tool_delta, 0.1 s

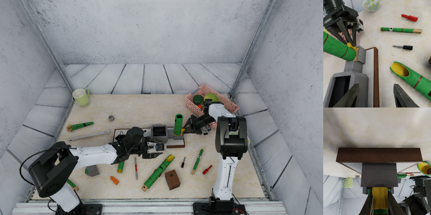R 127 803 514, -72 70 -3, 4 0 -100, 19. L -8 773 395, 79 53 29, 3 45 -89, 53. Camera 881, 0 76 65, 100 0 0

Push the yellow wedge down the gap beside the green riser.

R504500501500501500481 L500500500500500500499
